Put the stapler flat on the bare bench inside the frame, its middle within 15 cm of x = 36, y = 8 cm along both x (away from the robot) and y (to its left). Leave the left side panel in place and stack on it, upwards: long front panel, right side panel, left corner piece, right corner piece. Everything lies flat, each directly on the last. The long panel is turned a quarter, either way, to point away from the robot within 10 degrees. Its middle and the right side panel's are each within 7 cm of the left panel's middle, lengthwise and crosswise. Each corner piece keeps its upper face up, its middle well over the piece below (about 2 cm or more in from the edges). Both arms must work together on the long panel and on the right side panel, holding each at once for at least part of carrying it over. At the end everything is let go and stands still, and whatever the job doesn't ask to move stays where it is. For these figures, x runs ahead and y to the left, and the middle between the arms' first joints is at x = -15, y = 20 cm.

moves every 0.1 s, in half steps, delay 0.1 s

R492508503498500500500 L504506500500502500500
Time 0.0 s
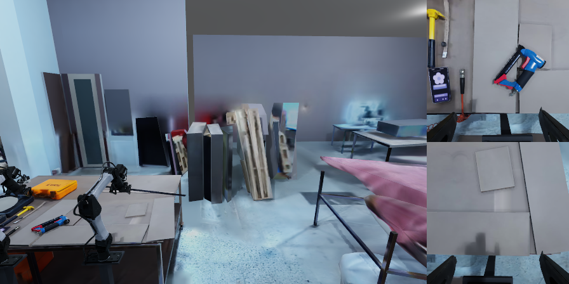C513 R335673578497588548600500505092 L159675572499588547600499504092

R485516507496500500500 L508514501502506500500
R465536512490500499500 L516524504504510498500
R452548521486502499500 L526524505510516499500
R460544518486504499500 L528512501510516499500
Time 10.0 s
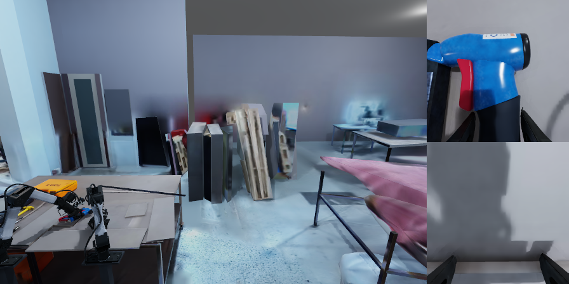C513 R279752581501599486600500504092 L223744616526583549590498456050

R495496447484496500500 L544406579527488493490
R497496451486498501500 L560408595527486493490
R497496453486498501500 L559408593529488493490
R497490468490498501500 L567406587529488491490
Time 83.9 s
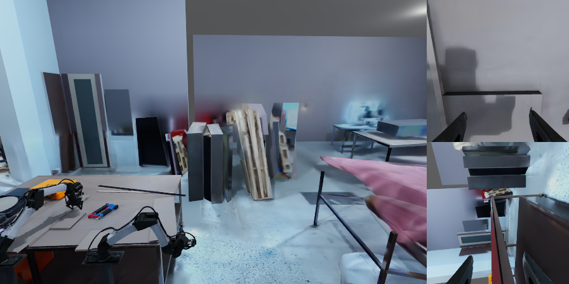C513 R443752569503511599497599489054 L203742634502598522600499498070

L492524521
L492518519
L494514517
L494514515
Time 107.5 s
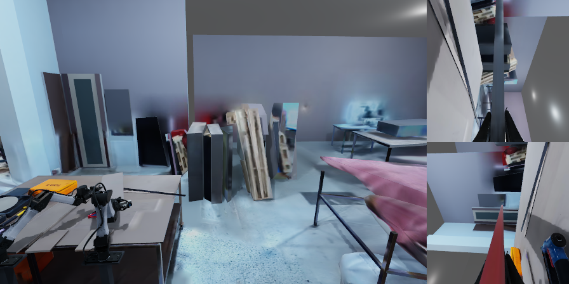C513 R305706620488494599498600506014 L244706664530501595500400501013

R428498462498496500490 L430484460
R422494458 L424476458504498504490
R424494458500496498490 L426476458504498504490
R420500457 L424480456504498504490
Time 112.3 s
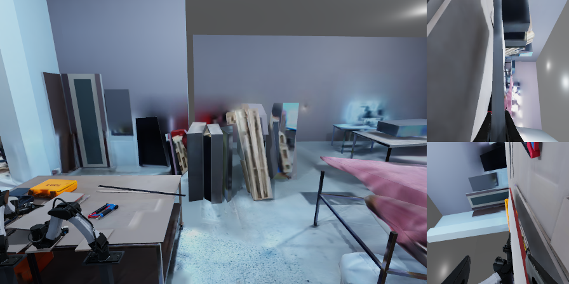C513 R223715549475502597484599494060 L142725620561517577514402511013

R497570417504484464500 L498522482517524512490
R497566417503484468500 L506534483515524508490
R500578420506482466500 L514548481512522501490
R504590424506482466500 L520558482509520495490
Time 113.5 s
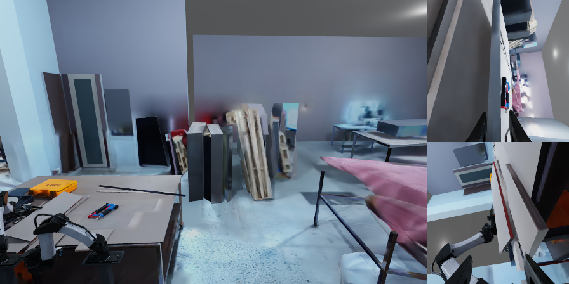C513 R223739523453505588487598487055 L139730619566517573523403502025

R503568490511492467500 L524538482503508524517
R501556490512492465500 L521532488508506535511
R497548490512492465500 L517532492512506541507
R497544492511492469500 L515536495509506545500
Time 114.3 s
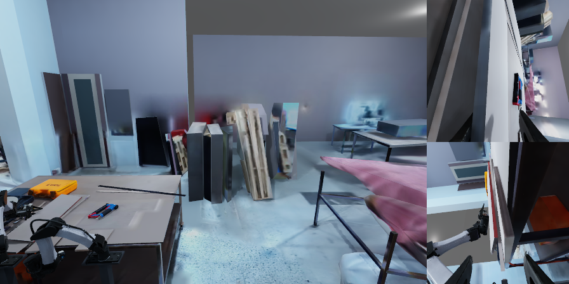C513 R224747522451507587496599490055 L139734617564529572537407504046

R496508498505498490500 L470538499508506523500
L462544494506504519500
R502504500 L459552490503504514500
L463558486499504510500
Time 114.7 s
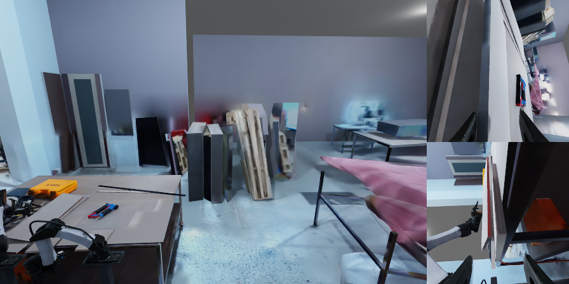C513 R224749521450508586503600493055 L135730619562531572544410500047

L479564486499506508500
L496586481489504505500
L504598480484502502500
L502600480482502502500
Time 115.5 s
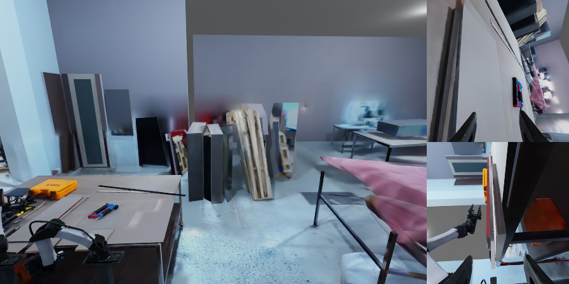C513 R224749521450508586503600493055 L128719620562526574546412493047

L500604482482502502500
L504610482481500504500
L506618483482500502500
L508620483480500502500
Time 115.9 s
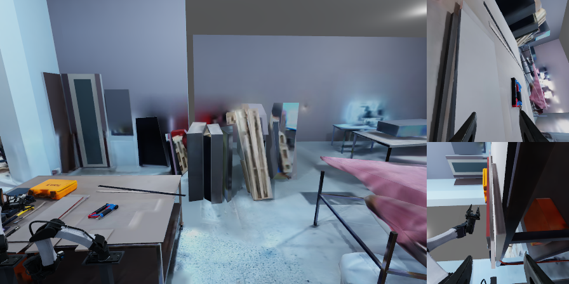C513 R224749521450508586503600493055 L127717620562526574547412492047

L510622481478500500500
L508620481478500500500
L508614481478500500500
L508594483482500500500
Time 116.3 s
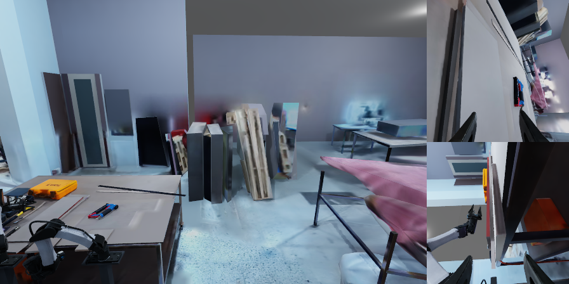C513 R224749521450508586503600493055 L127723620563528573546412494047

L505560488490500503500
L503526494
L502506498
hold
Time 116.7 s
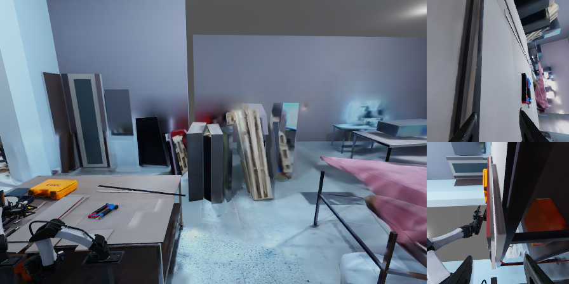C513 R224749521451508587502600493055 L128732618562534571547412500047

hold
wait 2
R493504511 L500490500502504504500
R488506523 L500484500505506511500
R473510545 L494468503511510529500
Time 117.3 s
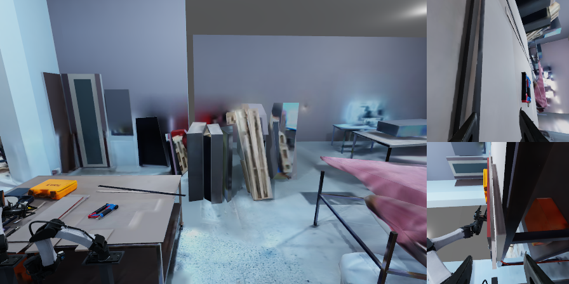C513 R224750521450507587501600492055 L129733616563535569546411502047

R457508562 L485450508518514544500
R457504562501498494495 L479434510522518555500
R461502548501494492495 L477420512528520561500
R471498525501492494480 L477412512529522565500
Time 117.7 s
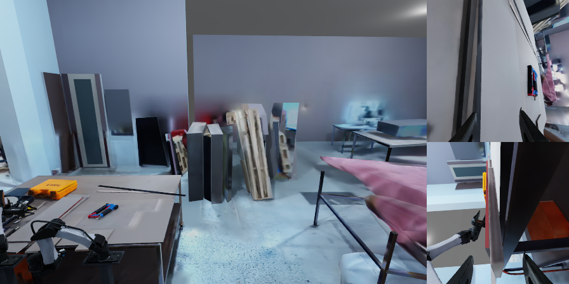C513 R220751530453507588500600491052 L129732614563542565556417499047

R478498514503492494482 L477404510531522568500
R483496508503494494477 L479400508533522570500
R487492509503496494485 L483400506531522570500
R487488509500498496474 L489404505527522567500
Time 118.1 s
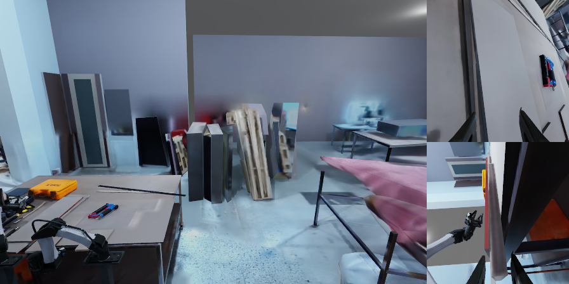C513 R219751531451508587501600492022 L126726613558552563575435486047

R489482511500498496481 L492406503525524565500
R487474511500498498487 L494408499525524565500
R487468511500498500487 L492408499525524565500
R503456514500498500487 L494408495525522565500
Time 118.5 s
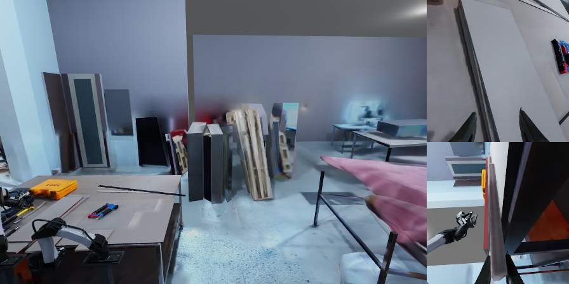C513 R219751531451508587503600492014 L126718612548563561587462470047

R518446520500500500490 L499410492524522563500
R520420522 L501416488522522561504
R514404522 L506428485520520558500
R506412521 L505448486514516544500
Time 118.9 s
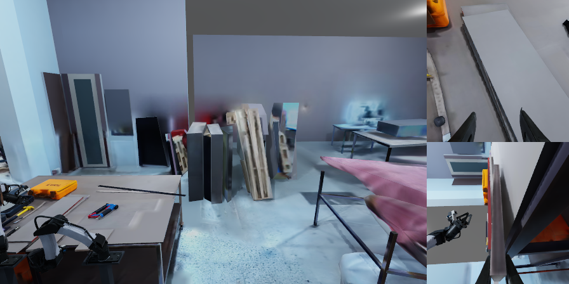C513 R221746532450510586506600492013 L125709610538568562591487460049

R501402524499502510490 L505452486512514539500
R499394526499500508490 L506452485512514541500
R497392526499500510490 L508450485512514539500
R482390538497498512490 L510440485516514542500
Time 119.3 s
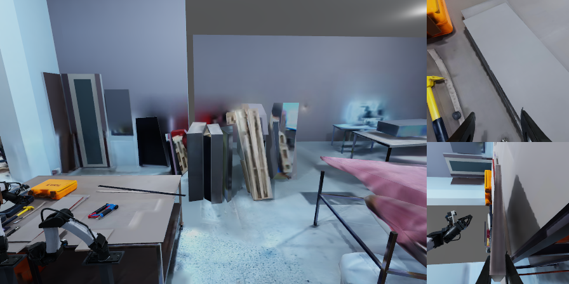C513 R222736533451511586508599492013 L126707607530572562588504453050

R471402551497494508490 L510440483518516544500
R468412553497494510490 L510446483514514540500
R450418557497490514490 L510448483514514540500
R433424559496488516490 L510448483514514542500
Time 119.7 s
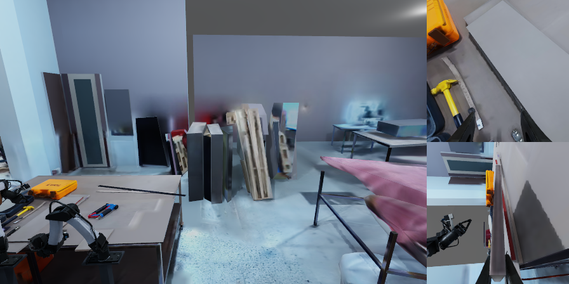C513 R220729541450514586511599490013 L127702605521574564581524447050

R432428557496486516490 L510452481512514537500
R431434561497486514490 L510450481514514540500
R427444561497484512490 L510450479514514542500
R432448557497486512490 L512454479512512539500
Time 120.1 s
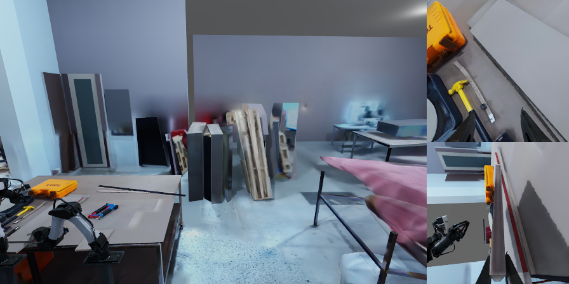C513 R212726549447516583510599487013 L127699602514574566573537443050

R429458561497486510490 L512450479514514540500
R429466563497484508490 L512450477514514542500
R433464559499486508490 L512454479512512537500
R433458563499484510490 L514454479512512539500
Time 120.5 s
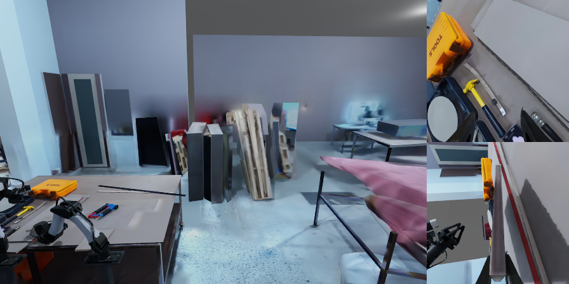C513 R203726558443519580510598484013 L129695599506573569561552440050

R429454567499484510490 L512454477514514542500
R433452561499486510490 L512458477512512537500
R433450565501486510490 L511454475512512539505
R429450567501486512490 L513454475512514541505
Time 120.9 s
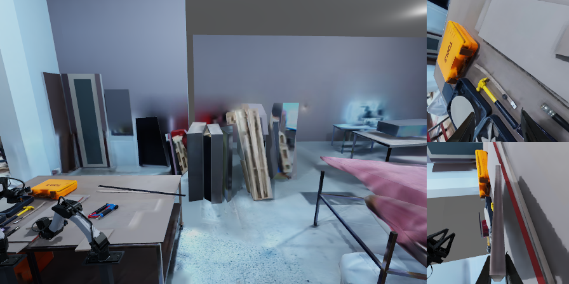C513 R195728567439523576513597481013 L130692595498570572547564439051

R433446563501486512490 L512456477512512537500
R435448566501484510490 L512456477512512537500
R434450570501484510490 L513456475512512539500
R439454564501484510490 L512460477510512535500
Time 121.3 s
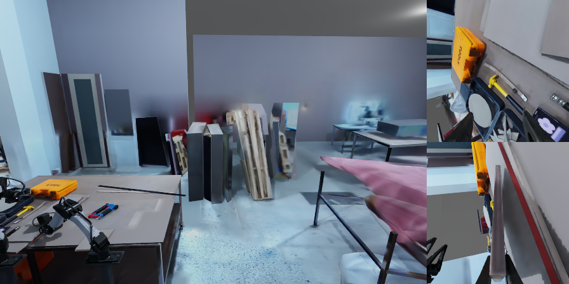C513 R186728576435525572513597478013 L132688592492565575530573439054

R441464562503486508490 L512460479511510531500
R439474562503484508490 L510464483509508529500
R455492548505486509490 L509472489508506521500
R475508532505490507490 L507474493507502515500
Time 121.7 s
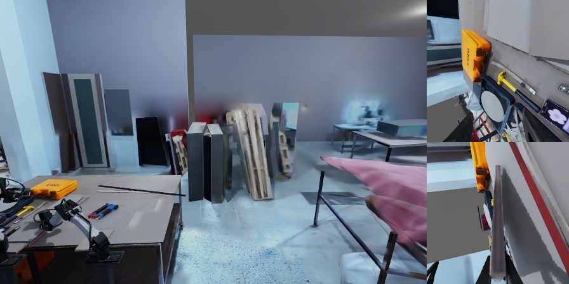C513 R177728585432524569511597477013 L133685589487562578516579440054

R488512517506492503490 L504478496505500509500
R491514513506494501490 L504478496505500507500
R495510512502494498514 L504478496506500505500
R497508510500494496508 L504478496506500505500
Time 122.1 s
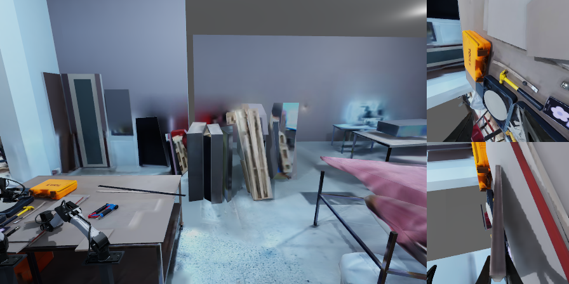C513 R175731587430521568508597479013 L133685588486561578513579440054

R497502512493494493518 L504480498506500503500
R494484515486496495510 L502486500
R492468519480498498518 L500492500
R489450525477498504512 L500496502
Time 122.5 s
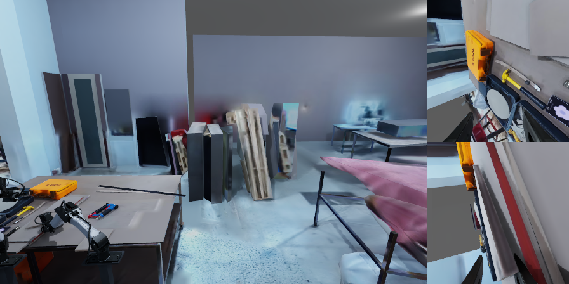C513 R176738586431531566518595473035 L134683588486559579512580442054

R496462520474498501508 L500496502
R499474514470498501500 L500496502
R502480504474498503500
R507486495479498504500 L500496500
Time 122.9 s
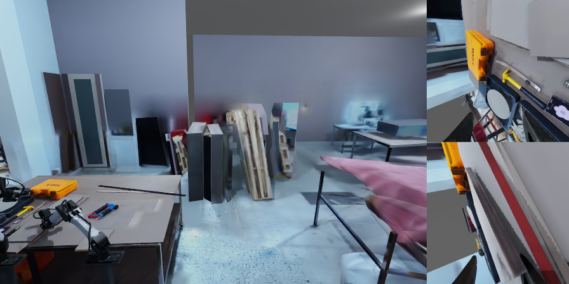C513 R175737587434542562521590462045 L134683588486559579512581442054

R510486485485496505500
R513486475490496503500
R521488470492496501500
R520488464494496499500
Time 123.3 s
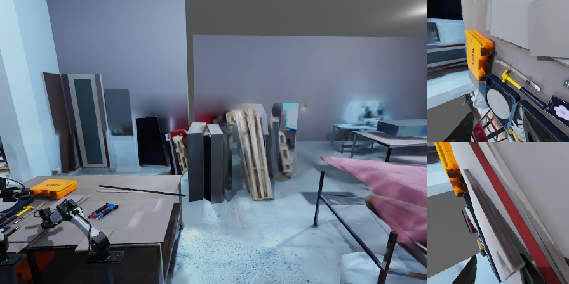C513 R176737586434544561519588456045 L134683588486559579512581442054

R518484458496496500500
R515480453496496500500
R510478461
R509472471
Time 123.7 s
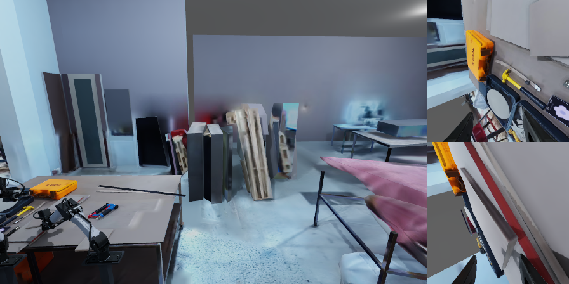C513 R179737582434545560519587455045 L134683588486559579512581442054

R510464479
R510460481
R508454483
R508450483
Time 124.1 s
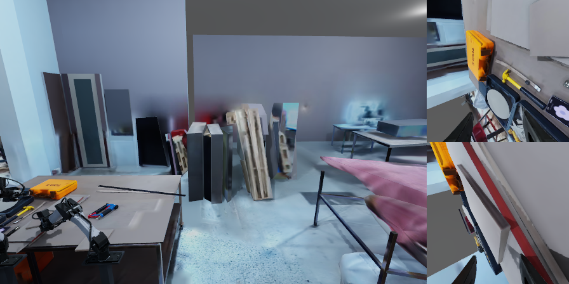C513 R179737579434547559521587454045 L134683588486559579512581442054

R508444485
R507442487
R505442492501498506500
R506444497501500506500
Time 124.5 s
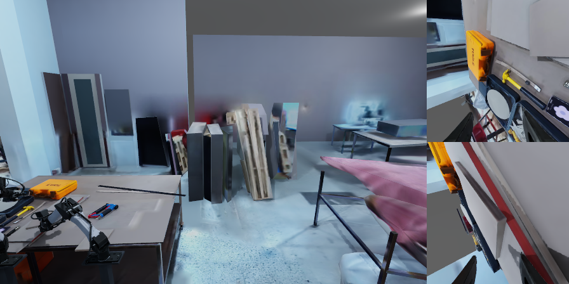C513 R180736577434548558522586454045 L134683588486559579512581442054

R506448499
R506450499
R504450498501500506500
R504450498503500506500
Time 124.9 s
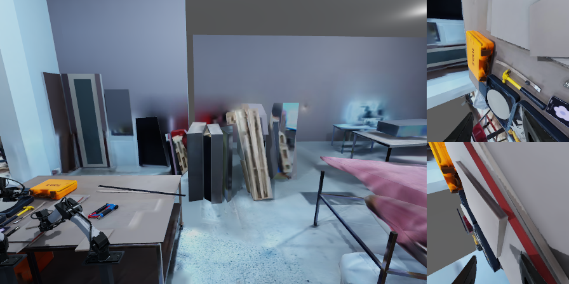C513 R180735576434548558522586454045 L134683588486559579512581442054

R502452500503500506500
R502470500
R502492500
R502508500
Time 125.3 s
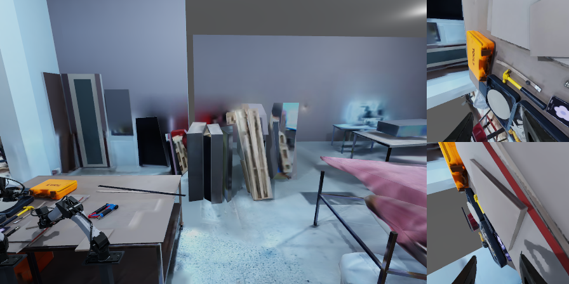C513 R180728576432545559519587455045 L134682588486559579512581442054

R502510500
R502510500
R500508500
R500508500
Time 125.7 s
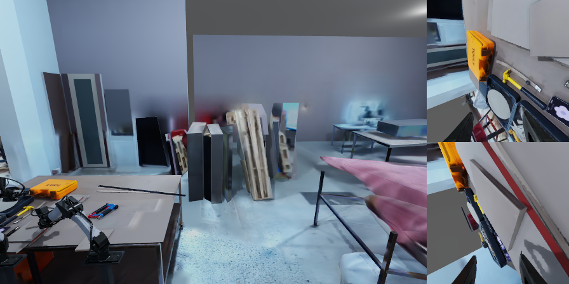C513 R180728576433545559519587455045 L134682588486559579512581442054

R500506500
R500506500
R500506500
R500506500
R500506500
R500506500
R500504500
R500504500
R500506500
R500504500
R500504500
R506494501
R512484501500502496500
R528460505503504494500
R539426510504508496500
R535406512506508501500
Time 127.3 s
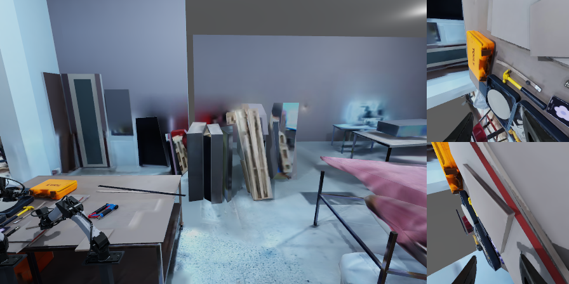C513 R183731576436550558525585454046 L134682588486559580512581442054

R542388522510508505506
R555396528510510503506
R567408531508512497500
R553428530506510499500
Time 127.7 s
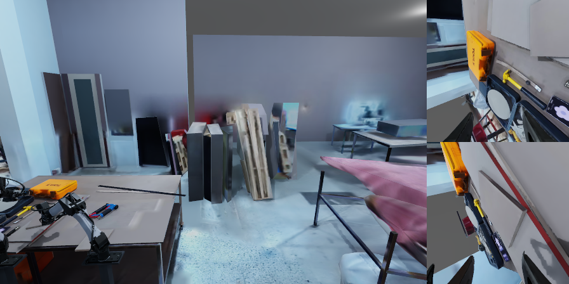C513 R189720575439551561526586455051 L134682588486559580512581442054

R560436540506512501500 L508502501
R572448544506512497500 L516504500
R587450549507512495500 L522506498
R566448541506510499500 L516512498
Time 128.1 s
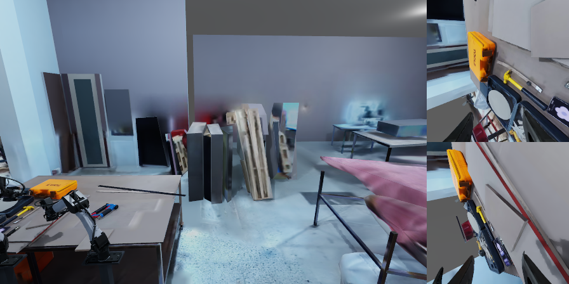C513 R198715579444552564528585456051 L135681588486558580511581443054

R566450541508510499505 L531524495498500498500
R572458540508508499505 L547536493498502498500
R588464547507510495500 L561546490496504496500
R568462543506508499500 L543544490494500495500
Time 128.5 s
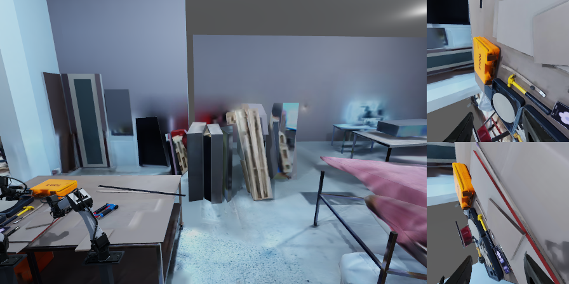C513 R209712584449553568530585457056 L142679588488555583509584446054

R564458539506508501500 L547548491494500495500
R571462536506508499500 L559554490494500495500
R582464541506508497500 L576558488494502495500
R567464537506506499500 L551548489494498495500
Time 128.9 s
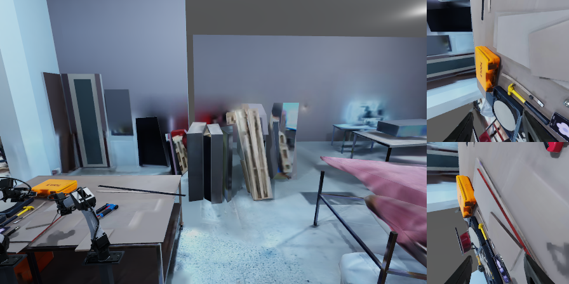C513 R219709590453552571530585457056 L153681588493553585507585448054

R565466535506506497506 L549550489494496495500
R569470531504504496506 L555554490494496495500
R583470537505506494500 L572558485494500495500
R565468531504504498500 L545550489494496497500
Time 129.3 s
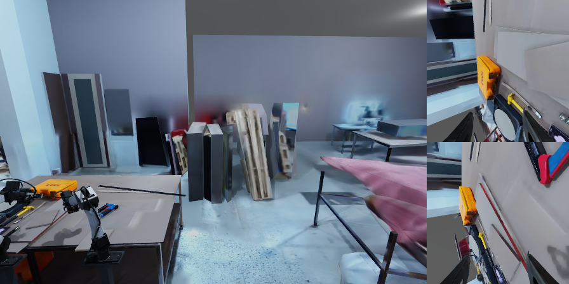C513 R230707595459552575532585458061 L165684586498550586505586450054

R564468527504504498500 L544552486494494497500
R568472525504504496500 L550554485494494499500
R583474533505506494500 L566560481494498499500
R564472527 L540550484494494499500
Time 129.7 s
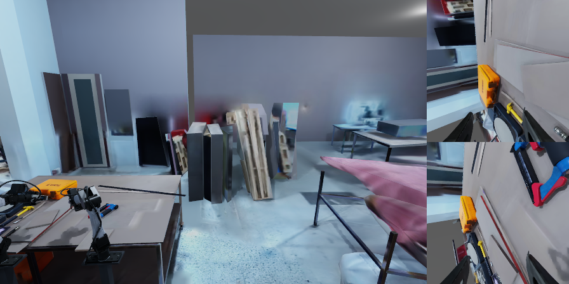C513 R241705600464552577533584458061 L177686585503549587505587451054

R564474523504502498506 L536552482494492499500
R570476521504502496506 L546554481496492500500
R586476527505504494500 L563558476496496500500
R564474521 L536552482496492502500
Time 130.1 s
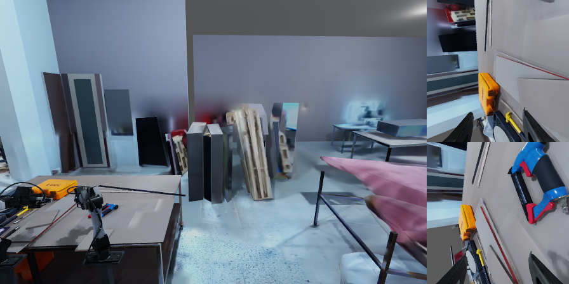C513 R252704605469552579535584458067 L189689582508547588504588453054

R562476519504502496500 L532552479496490504500
R569480517504502496500 L541550476498492504500
R584480521505504494500 L555556470500496502500
R565478517 L530550479498492504500
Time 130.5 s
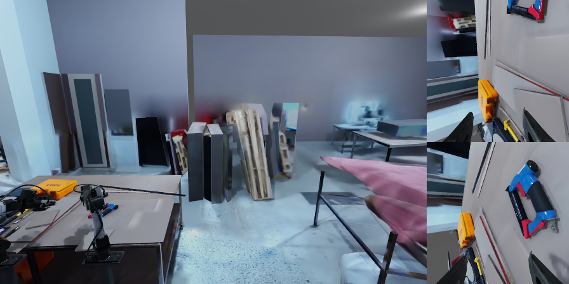C513 R264702608474552581537583458067 L200692578512545588504589454054

R563476515504502496505 L529554477497490506500
R569480513504502496505 L539554472499492506500
R585482517505504494500 L554562465497496506500
R563480511 L529558475497492508500
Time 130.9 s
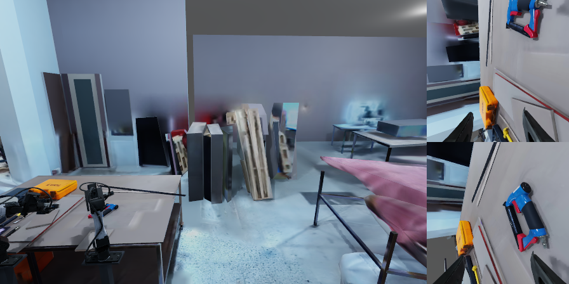C513 R275701612480551583538583458071 L211694573516542589504590457054

R561480510504500496500 L527554475499490506500
R567482509504502496500 L533552469501492506500
R585482513505504494500 L546558461501496506500
R561482508504502496500 L525554472501492508500
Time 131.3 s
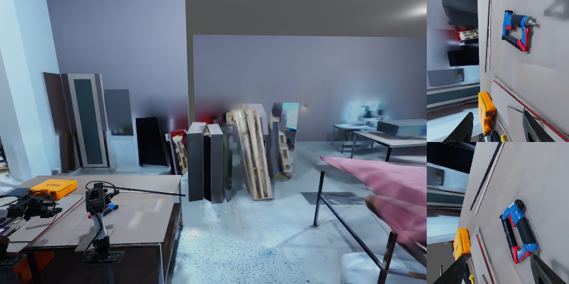C513 R287700614485551585540582458071 L221698568520541589503591458054

R562480506506500497506 L523552470501492508500
R568484505507500495506 L530552465503492508500
R586482509507502495500 L543556456505496507500
R560478506506500497500 L523546470505494507500
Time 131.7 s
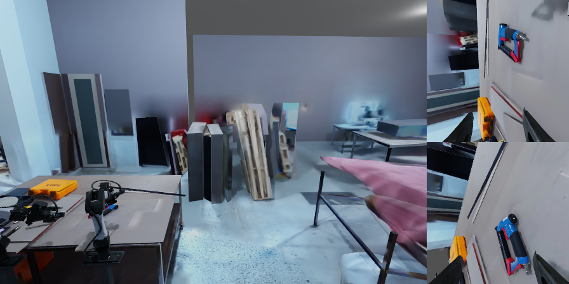C513 R299700616490551586541580457077 L231702562523540589502591459054

R558476506508500497500 L519544470505492507500
R564478507508500497500 L528546465505494507500
R584480509509502495500 L543550456507498507500
R560480506508500497500 L527536471508494505500
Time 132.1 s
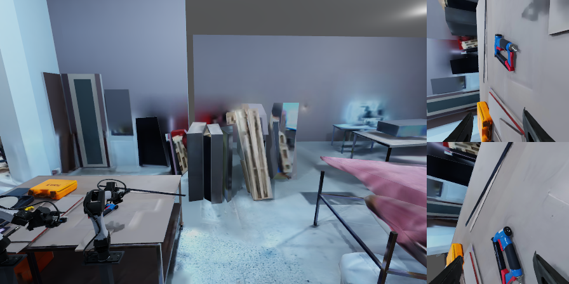C513 R311699617496550587543579457077 L239707555525539589500592460054

R550478505508498497505 L529526471508494503500
R548478505506498497505 L540520468510494499500
R562478506508500497500 L555522459510498497500
R544478505508500497500 L537516472510496499500
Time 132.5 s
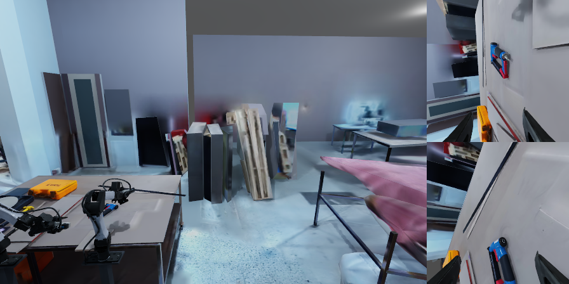C513 R321698619500549587544578456081 L247712549528538588498592461054

R528478503508498499500 L537516472510496499500
R520482500506496501500 L546514469512496497500
R524482501506498501500 L557522458512500499500
R520482502506498501500 L537520472510498499500
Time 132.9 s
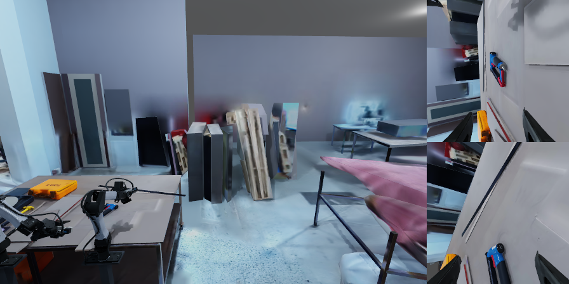C513 R326698619502548588545578457081 L257714542531535588499593464054

R510482501506498503500 L535520471510498499500
R504482500506496503500 L542524466512498499500
R504482500506498503500 L555532455512500499500
R504482500506498503500 L535526470512498501500
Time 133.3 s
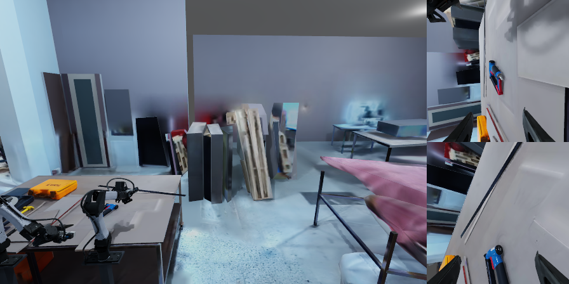C513 R327698619502548588546577457081 L266718536534532588499594466054

R506482501506498503500 L525536472512498499500
R504482500506498503500 L523546470514500499500
R500484500 L528566459514504501500
R498490500 L513554473513502507500
